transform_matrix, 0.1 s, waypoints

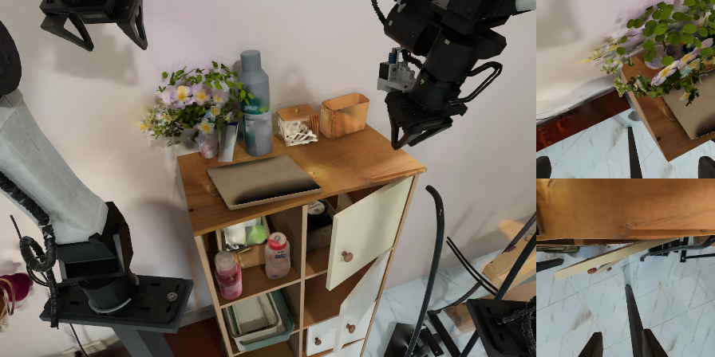R 246 -136 416, 29 11 -95, 39 -92 1, 26. L 273 350 581, 47 -2 -88, -2 -100 1, 94. Camera -236 31 698, 79 12 -60, 11 -99 -5
right matrix: 0.874 0.393 0.286 0.246 0.378 -0.919 0.111 -0.136 0.306 0.011 -0.952 0.416; gripper: 0.026
left matrix: 0.880 -0.016 0.475 0.273 -0.010 -1.000 -0.015 0.350 0.475 0.009 -0.880 0.581; gripper: 0.094

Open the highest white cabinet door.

right matrix: 0.855 0.443 0.269 0.249 0.425 -0.897 0.124 -0.089 0.296 0.009 -0.955 0.379; gripper: 0.014
